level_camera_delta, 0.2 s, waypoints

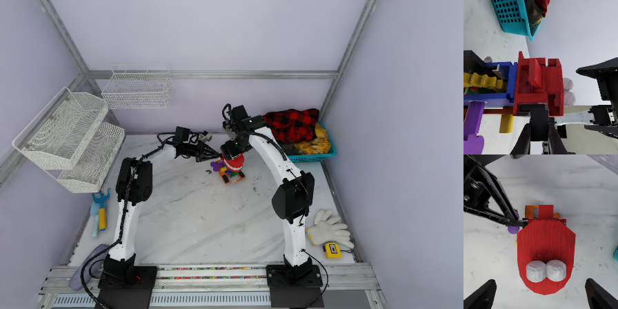R 16 662 536, -22 92 32, 84 1 55, 90. L -70 731 571, 98 13 -15, 11 -99 -13, 17. Camera 883, 0 79 62, 100 -1 0

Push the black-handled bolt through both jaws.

R500500500500500500499 L503500492496503498483
